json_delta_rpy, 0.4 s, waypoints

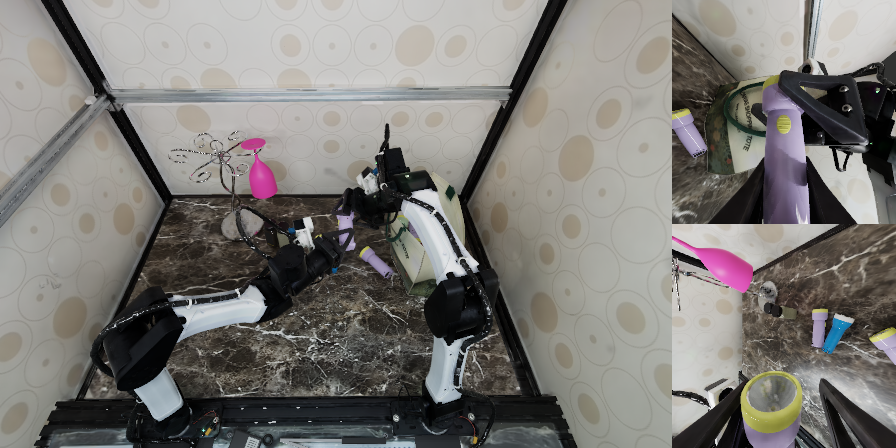R 418 -98 266, 27 65 -71, 7 -75 -66, 72. L 347 -100 268, 69 -72 2, -15 -12 98, 35. Camera -120 -59 878, 64 -2 -77, -1 -100 1

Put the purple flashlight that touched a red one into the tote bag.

{"right": {"position": {"x": 0.7, "y": 8.1, "z": 7.2}, "rotation": {"roll": 1.2, "pitch": -2.3, "yaw": 0.1}}, "left": {"position": {"x": 0.3, "y": 1.3, "z": 0.1}, "rotation": {"roll": 0.4, "pitch": -0.2, "yaw": 0.1}, "grip": 0.21}}
